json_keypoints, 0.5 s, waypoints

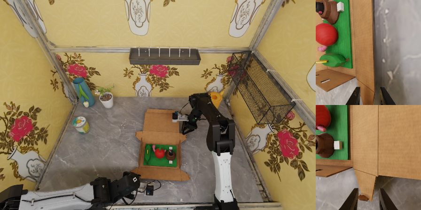R 408 -191 68, -26 39 -88, 95 -7 -31, 27. L 143 64 62, 48 -40 -78, -82 11 -56, 24. Camera -68 -16 845, 66 -2 -75, -2 -100 1
{"right": {"points": [439.0, -238.0, 174.3, 385.8, -188.9, 75.7, 430.6, -192.2, 61.2]}, "left": {"points": [85.2, 112.3, 155.3, 124.4, 66.3, 49.3, 160.7, 61.6, 74.0]}}

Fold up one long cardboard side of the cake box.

{"right": {"points": [438.3, -237.8, 168.4, 381.9, -189.1, 71.4, 426.7, -192.1, 55.5]}, "left": {"points": [76.5, 112.3, 143.7, 124.0, 63.4, 42.4, 159.5, 60.9, 70.4]}}
